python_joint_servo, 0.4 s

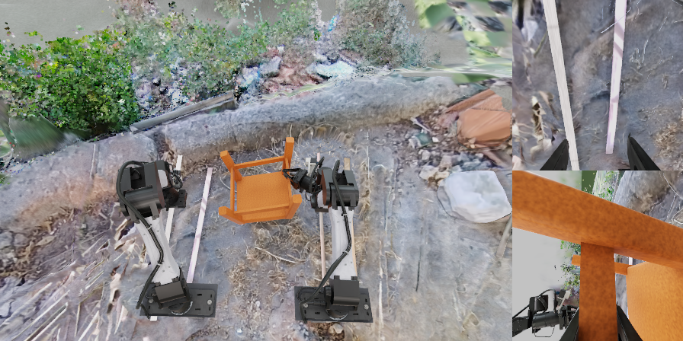R joints -1 164 79 66 -55 68, 520 -102 237, 56 81 -18, 0 -21 -98, 27. L joints 16 132 69 -22 4 17, 375 332 220, 12 -2 -99, -2 -100 2, 51. Camera -126 -22 1330, 51 4 -86, 3 -100 -2
right.servo_j([-0.020, 2.864, 1.375, 1.158, -0.956, 1.185])
right.gripper.move(0.027)
left.servo_j([0.281, 2.307, 1.212, -0.378, 0.064, 0.298])
left.gripper.move(0.051)

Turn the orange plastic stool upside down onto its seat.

right.servo_j([-0.041, 3.058, 1.579, 1.311, -1.046, 1.407])
right.gripper.move(0.000)
left.servo_j([0.214, 2.507, 1.315, -0.322, 0.036, 0.235])
left.gripper.move(0.050)
